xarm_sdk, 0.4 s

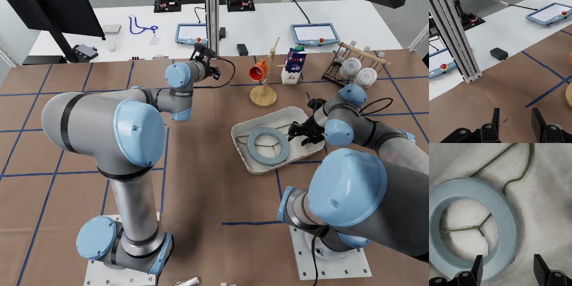R 364 -321 105, 6 28 -96, -27 -92 -28, 58. L 668 15 242, 74 -37 -56, -53 -83 -16, 38. Camera -121 24 940, 51 0 -86, -4 -100 -2
right.set_servo_cartesian([363.8, -320.7, 105.0, -163.5, 0.8, -15.8])
right.set_gripper_position(562)
left.set_servo_cartesian([668.4, 15.5, 242.0, -163.7, -54.3, -46.2])
left.set_gripper_position(367)

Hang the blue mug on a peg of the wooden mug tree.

right.set_servo_cartesian([363.8, -320.8, 104.8, -163.5, 0.8, -15.8])
right.set_gripper_position(569)
left.set_servo_cartesian([660.9, 39.2, 243.8, -164.7, -54.6, -44.5])
left.set_gripper_position(366)
